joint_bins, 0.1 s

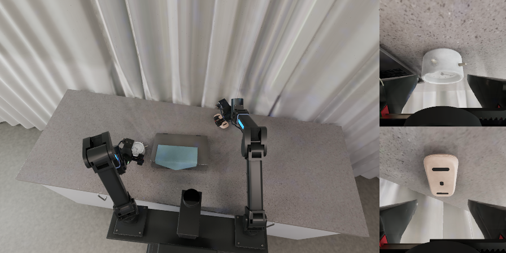R joints 6 152 115 -20 -17 -26, 602 -140 67, 48 33 -81, -59 81 -2, 84. L joints 27 116 24 40 26 30, 324 332 56, 69 -13 -71, 20 98 1, 83. Camera -129 14 1128, 52 3 -86, 9 -100 2

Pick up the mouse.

127 128 129 127 127 126 255 130 125 127 125 129 130 255
